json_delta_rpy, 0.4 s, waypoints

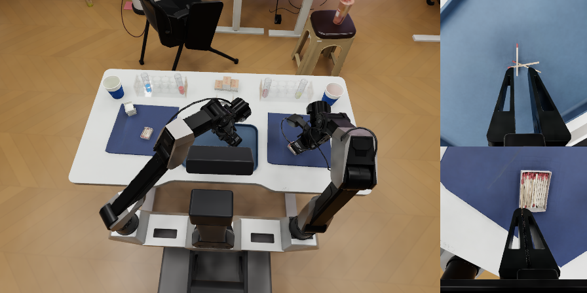R 275 -311 64, 19 14 -97, 61 -80 0, 1. L 310 -55 48, 23 -22 -95, -69 -73 0, 14. Camera -177 -21 909, 47 1 -88, 2 -100 1

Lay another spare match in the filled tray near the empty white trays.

{"right": {"position": {"x": 12.3, "y": -19.2, "z": -30.5}, "rotation": {"roll": 0.1, "pitch": 0.7, "yaw": -0.7}, "grip": 0.00}, "left": {"position": {"x": 5.9, "y": -4.6, "z": -35.3}, "rotation": {"roll": -0.1, "pitch": -0.1, "yaw": 0.7}}}
